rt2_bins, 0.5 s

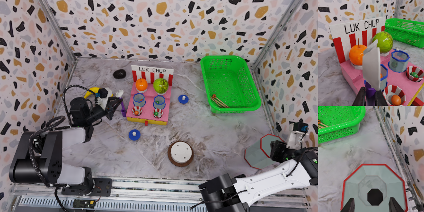R 146 -440 195, 67 -19 -72, -26 -97 1, 42. L 349 199 150, 70 -70 -15, -70 -71 2, 12. Camera -102 14 843, 53 0 -85, 4 -100 2

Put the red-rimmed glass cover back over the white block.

0 133 128 116 130 128 129 139 126 128 126 128 128 128 243
